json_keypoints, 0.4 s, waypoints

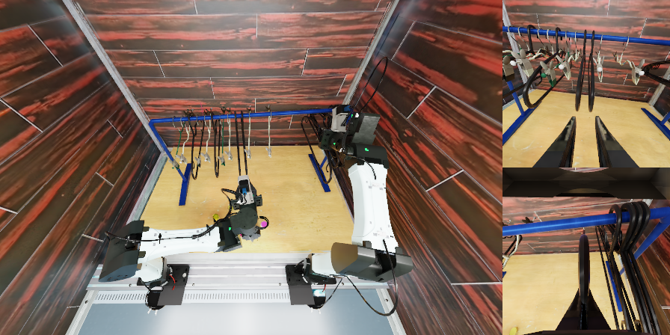R 430 -349 397, 89 8 -45, 4 -100 -9, 4. L 264 -39 313, 99 12 1, 12 -99 8, 26. Camera -47 -63 796, 62 0 -79, -1 -100 0
{"right": {"points": [323.7, -358.2, 451.5, 429.7, -336.9, 398.1, 430.7, -360.8, 396.0]}, "left": {"points": [144.4, -53.5, 312.1, 266.3, -61.7, 314.8, 260.7, -16.1, 311.1]}}

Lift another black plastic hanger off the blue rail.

{"right": {"points": [337.2, -377.8, 477.6, 442.3, -358.6, 422.1, 444.0, -378.5, 422.1]}, "left": {"points": [146.7, -61.2, 297.6, 268.5, -71.8, 296.5, 263.6, -25.6, 297.5]}}
